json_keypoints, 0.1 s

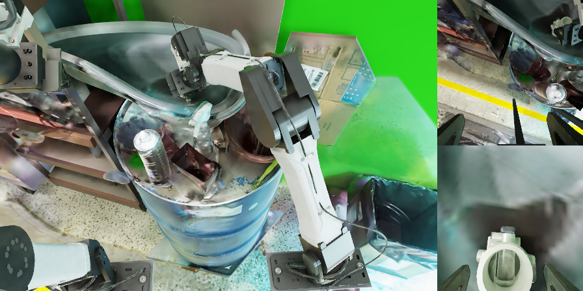R 535 53 116, 60 29 -74, 43 -91 0, 80. L 278 279 372, 50 1 -86, 0 -100 -1, 92. Camera -99 -15 715, 55 -3 -83, -6 -100 -1
{"right": {"points": [462.8, 18.7, 204.9, 514.2, 98.1, 115.8, 556.6, 7.8, 115.6]}, "left": {"points": [217.2, 278.0, 475.9, 277.8, 223.4, 371.5, 277.5, 335.6, 372.9]}}

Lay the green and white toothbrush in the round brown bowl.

{"right": {"points": [455.2, 15.6, 233.4, 506.7, 94.8, 144.1, 549.1, 4.0, 144.3]}, "left": {"points": [217.2, 278.0, 476.0, 277.8, 223.3, 371.6, 277.5, 335.5, 373.0]}}
